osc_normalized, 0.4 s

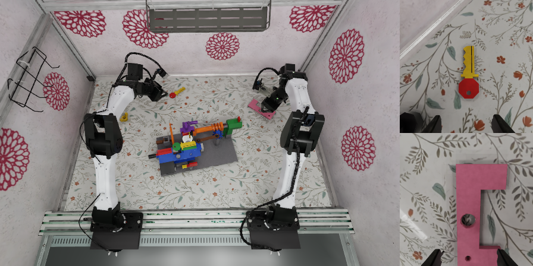R 508 -346 59, 15 21 -96, 77 -63 -2, 48. L 595 156 82, 46 -53 -71, -77 -63 -3, 49. Camera -42 -35 905, 44 1 -90, -1 -100 -2

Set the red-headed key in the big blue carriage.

[0.000, 0.000, 0.000, 0.000, 0.000, 0.000, -0.05, -0.017, -0.014, -0.070, -0.002, 0.024, 0.004, -0.08]
